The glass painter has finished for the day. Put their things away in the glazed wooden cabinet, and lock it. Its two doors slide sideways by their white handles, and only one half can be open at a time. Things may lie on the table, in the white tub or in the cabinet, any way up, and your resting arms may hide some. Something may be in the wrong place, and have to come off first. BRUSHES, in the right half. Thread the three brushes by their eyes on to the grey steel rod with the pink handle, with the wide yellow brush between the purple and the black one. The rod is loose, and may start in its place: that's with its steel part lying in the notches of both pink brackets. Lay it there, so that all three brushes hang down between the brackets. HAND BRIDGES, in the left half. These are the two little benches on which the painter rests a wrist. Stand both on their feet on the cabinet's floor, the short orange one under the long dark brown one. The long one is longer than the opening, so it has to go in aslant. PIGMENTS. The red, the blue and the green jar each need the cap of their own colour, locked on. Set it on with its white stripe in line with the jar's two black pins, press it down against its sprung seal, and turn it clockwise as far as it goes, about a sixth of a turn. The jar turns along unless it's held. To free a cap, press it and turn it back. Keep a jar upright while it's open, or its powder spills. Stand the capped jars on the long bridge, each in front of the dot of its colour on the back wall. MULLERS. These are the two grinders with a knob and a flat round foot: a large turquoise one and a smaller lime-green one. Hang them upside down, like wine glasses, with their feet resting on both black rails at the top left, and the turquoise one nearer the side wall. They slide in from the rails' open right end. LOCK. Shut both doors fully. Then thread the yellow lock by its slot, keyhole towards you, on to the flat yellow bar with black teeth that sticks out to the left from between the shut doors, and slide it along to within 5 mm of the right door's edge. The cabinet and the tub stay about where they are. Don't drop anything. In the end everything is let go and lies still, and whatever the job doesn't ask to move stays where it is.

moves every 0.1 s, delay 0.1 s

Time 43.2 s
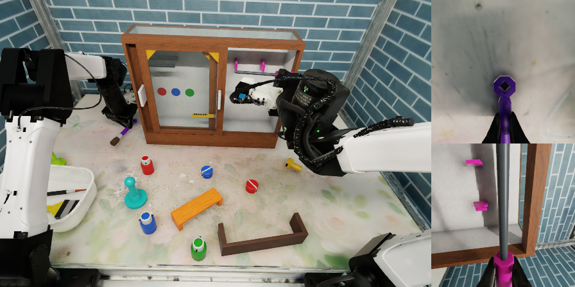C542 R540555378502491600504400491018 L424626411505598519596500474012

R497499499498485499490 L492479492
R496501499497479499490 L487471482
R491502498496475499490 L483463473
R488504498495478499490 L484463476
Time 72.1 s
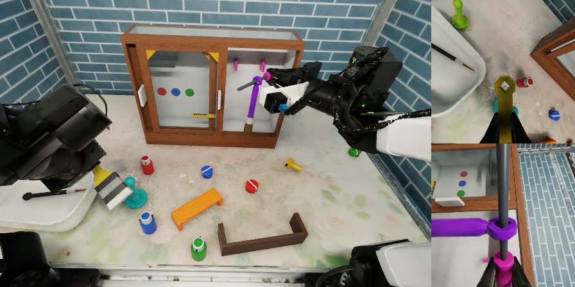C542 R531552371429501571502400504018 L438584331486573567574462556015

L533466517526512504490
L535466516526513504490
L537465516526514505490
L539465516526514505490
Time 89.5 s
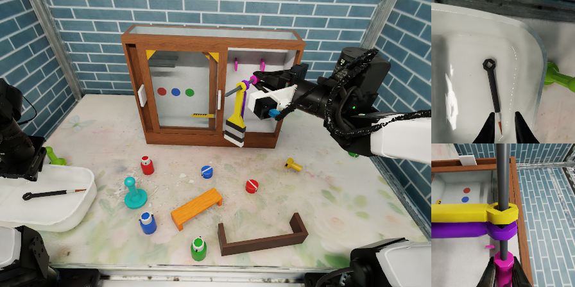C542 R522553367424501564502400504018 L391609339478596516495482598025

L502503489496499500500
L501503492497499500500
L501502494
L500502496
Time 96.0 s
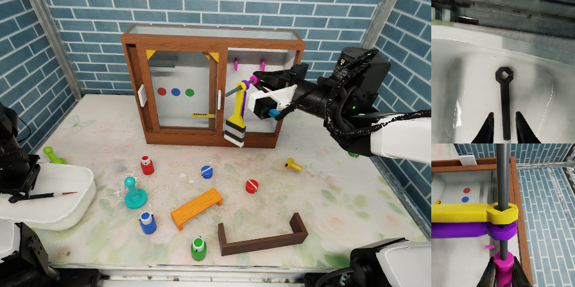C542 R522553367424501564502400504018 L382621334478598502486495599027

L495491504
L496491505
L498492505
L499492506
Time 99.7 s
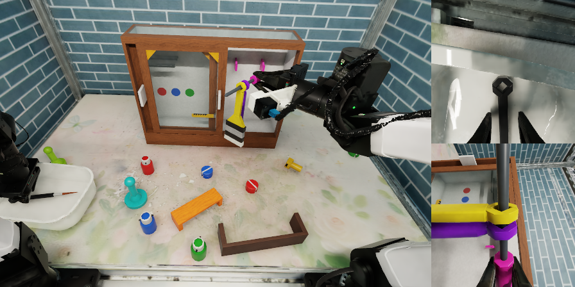C542 R522553367424501564502400504018 L380625335479598504485493599032

L500501500500500500468
L499500501500500501488
L499500501500500501491
L499500501500500500491
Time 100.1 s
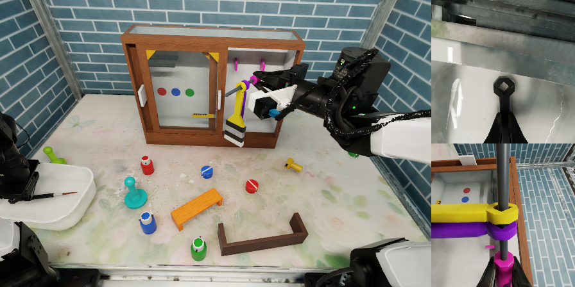C542 R522553367424501564502400504018 L380626334479598504485493599010

L499500500500500500491
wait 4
L500496500
L501493499
L503485499
L504477499
L506464498
L506454499
L510447500
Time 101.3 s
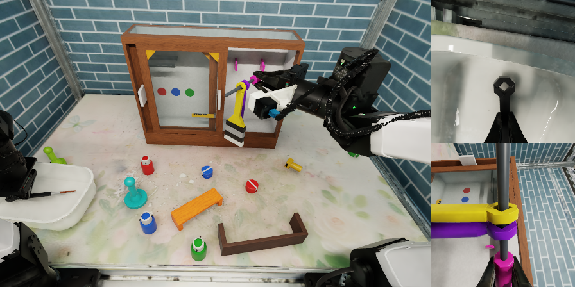C542 R522553367424501564502400504018 L381621333479598503485494599010

L514445500501501501491
L520446502502502502491
L523447504503504503491
L528449508506507505491
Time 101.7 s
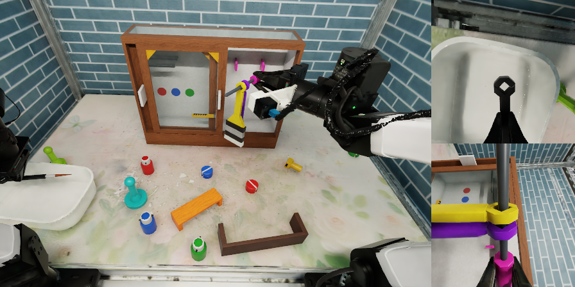C542 R522553367424501564502400504018 L384606337477597508489489599010

L530451512509508506491
L534455513512511508491
L535457514514512509491
L535461513516513510491
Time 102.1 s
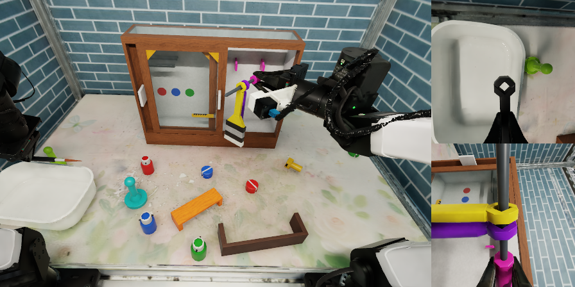C542 R522553367424501564502400504018 L395593341474595519503481598010

L534464512518513510491
L533467510519513511491
L533471509520514511491
L533475507520514511491
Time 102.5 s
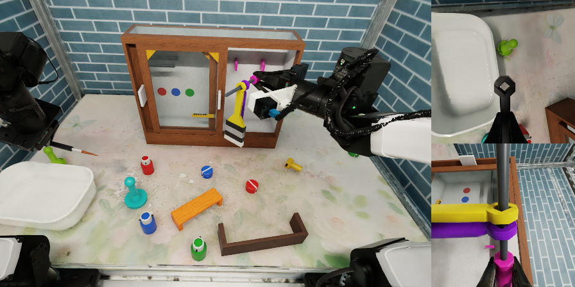C542 R522553367424501564502400504018 L408584345471588539525468591010

L532476507521513510491
L532476507522513510491
L532475507522513510491
L532475507523513509491
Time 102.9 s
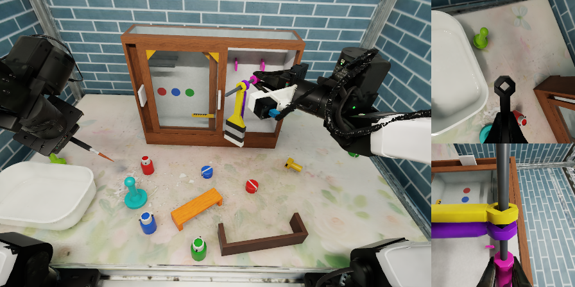C542 R522553367424501564502400504018 L421580345473577557547458578010

L532475506524512509491
L532475505524512508491
L533474505524512508491
L532473504524512507491
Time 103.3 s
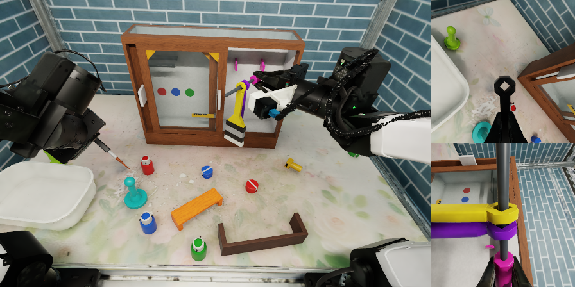C542 R522553367424501564502400504018 L434577345480564574566453558010

L533473503525513507491
L533473502525514507491
L534472502525514507491
L535471501524514506491
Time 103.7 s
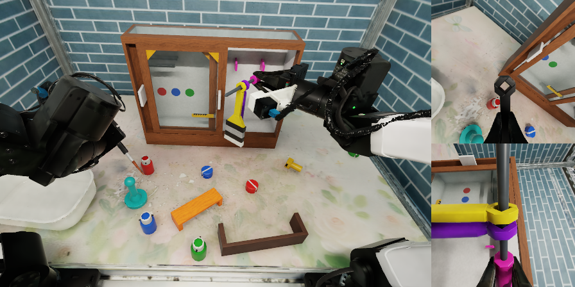C542 R522553367424501564502400504018 L446575344491548587580451535010

L536471501524515506491
L537470499524515505491
L538470499524516505491
L539468498523517504491
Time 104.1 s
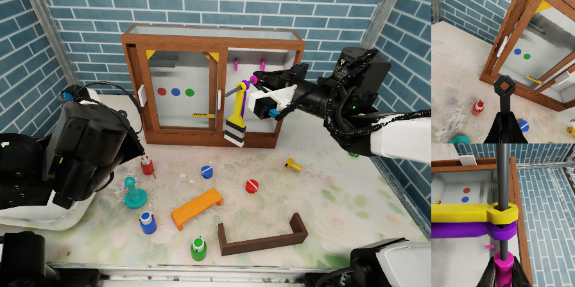C542 R522553367424501564502400504018 L458573343505531595590457510010

L540468497523517503491
L542468496523518503491
L544467494523519503491
L545466493522521502491
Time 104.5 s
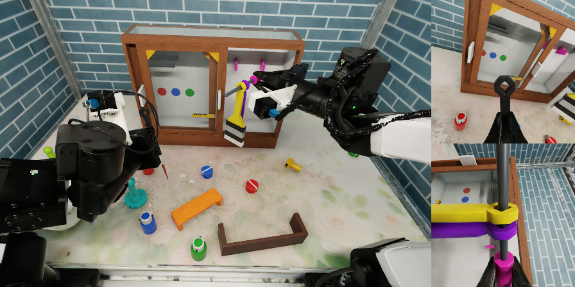C542 R522553367424501564502400504018 L469571342519516597594468487010

L546464491522522501491
L546464489522523501491
L547464488523524501491
L545464487522524501491
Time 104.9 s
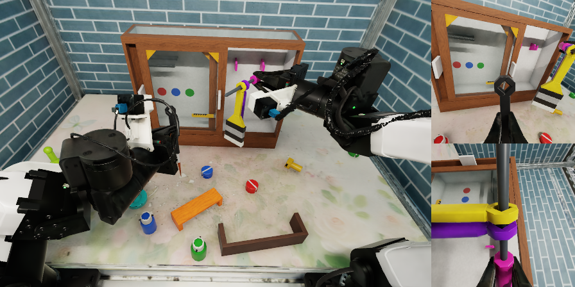C542 R522553367424501564502400504018 L482569341536505593592482465010

L543464486521523500491
L530466488517517497491
L525466489515515496491
L523465490514514495492
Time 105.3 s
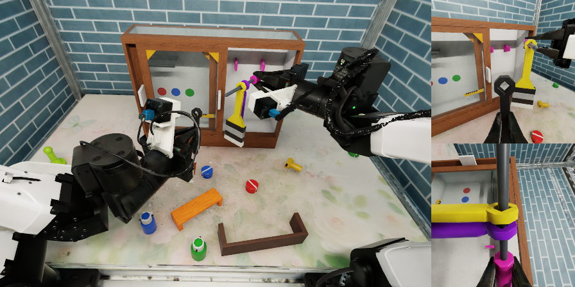C542 R522553367424501564502400504018 L493568339553498585585496447010

L518467491512512493491
L517467495510510493491
L516466497509508492491
L515466501508507491491
